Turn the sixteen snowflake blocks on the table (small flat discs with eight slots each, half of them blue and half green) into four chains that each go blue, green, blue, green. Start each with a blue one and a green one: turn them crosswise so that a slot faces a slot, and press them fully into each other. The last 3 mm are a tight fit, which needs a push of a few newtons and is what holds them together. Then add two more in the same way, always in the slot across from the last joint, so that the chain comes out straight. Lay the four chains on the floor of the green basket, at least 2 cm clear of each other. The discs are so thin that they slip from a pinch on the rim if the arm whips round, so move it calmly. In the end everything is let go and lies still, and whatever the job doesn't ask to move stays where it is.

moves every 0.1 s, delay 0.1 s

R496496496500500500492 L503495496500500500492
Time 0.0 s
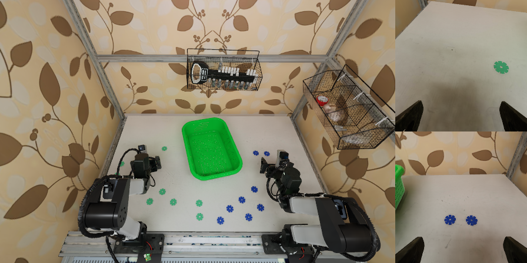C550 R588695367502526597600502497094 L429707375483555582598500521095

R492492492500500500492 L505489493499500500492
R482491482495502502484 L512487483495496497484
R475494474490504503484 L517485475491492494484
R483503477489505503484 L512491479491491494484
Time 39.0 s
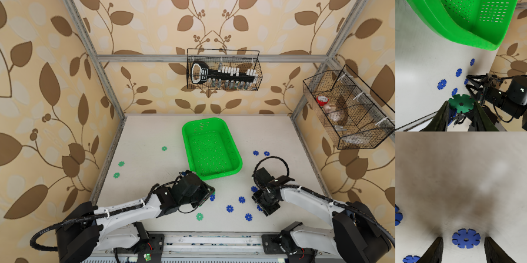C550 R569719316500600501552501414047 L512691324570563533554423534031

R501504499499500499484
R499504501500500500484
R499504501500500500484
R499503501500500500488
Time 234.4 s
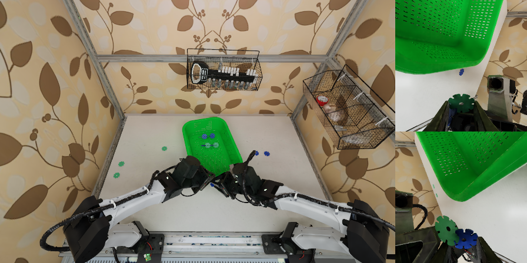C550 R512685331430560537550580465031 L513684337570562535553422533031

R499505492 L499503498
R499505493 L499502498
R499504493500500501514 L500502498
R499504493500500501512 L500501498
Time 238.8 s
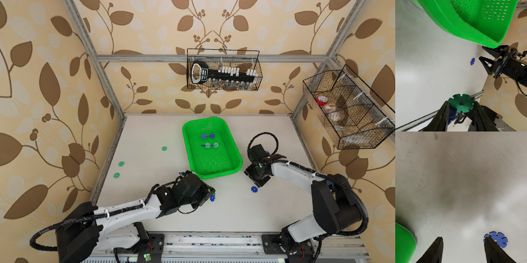C550 R563713349496598521563519425050 L513691323570563533554423533031

R510520452476498496500
R510520452476498496500
R510517453477498496500
R509511458480499497500
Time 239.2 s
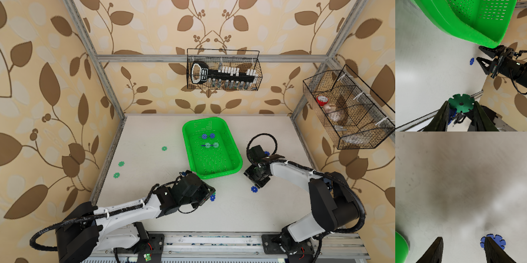C550 R564716347498599516564514425050 L513691323570563533554423534031

R508506465484499498500
R507503472487500498500
R507502477489500497500
R506501482492500497500
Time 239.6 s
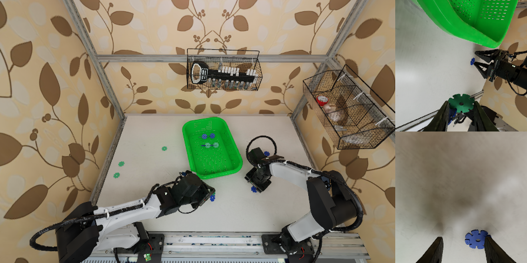C550 R565718341498600507565507424050 L512691323570564533554423534031

R505500487494500498500
R503500491496500498500
R502500495
hold
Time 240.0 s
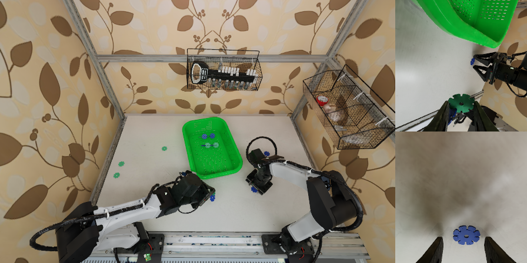C550 R566718338499600501565501424050 L512691323570564533554423534031

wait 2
R499499502
R500500502
R500500502
R500500502
R500499502
R500499502
R500499502
R500500502
R500502501
R500503501
R500504501
R501505500
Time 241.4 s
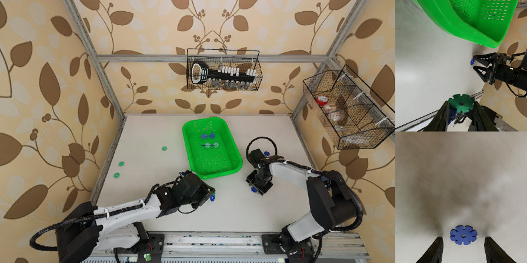C550 R566718338500600501565501424050 L512691323570564533554423534031

R501506499
R501506498
R501507497
R501506496
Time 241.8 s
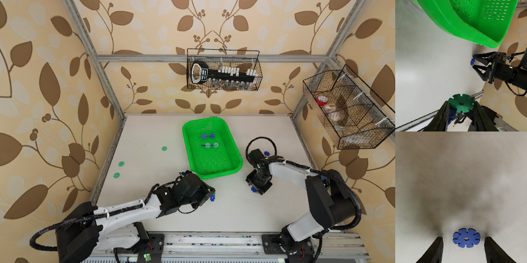C550 R566719338500600502565501424050 L512691323570564533554423534031

R501505496
R501504496
R502504496
R502504496
R502504496
R501504496
R501504496
R501504496
R502504496
R502504496
R501504496
R501504496
R501504496
R502504496
R502504496499501500492
R501504496499501500492
R500504497499500500484
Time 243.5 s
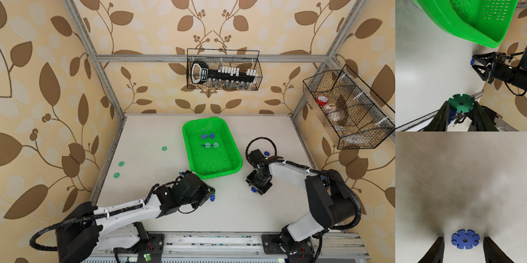C550 R566719338500600501565501424045 L512691323570564533554423534031

R499504499500500501484
R498502499500500501484
R498502499500500501488
R498502499500500501492
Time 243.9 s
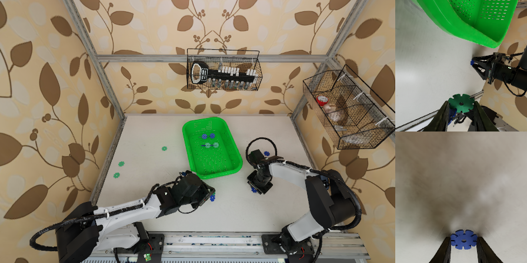C550 R567719337501600501565500424031 L512691323570564533554423534031

R499502499500500501492
R499502499500500501492
R498502499
R498498499
R498495499
R499492499
R499489500
R496481501
R494473501501500503490
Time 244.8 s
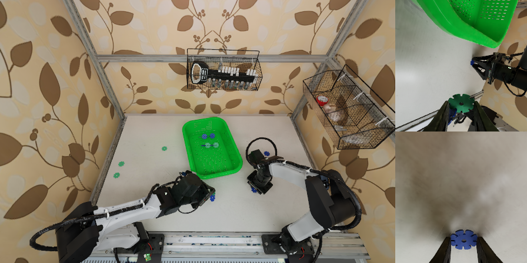C550 R567719337501600501565500424031 L512691323570564533554423534031

R486461504506498508490
R478454505510496513490
R469451503512494517490
R464452503512492519490
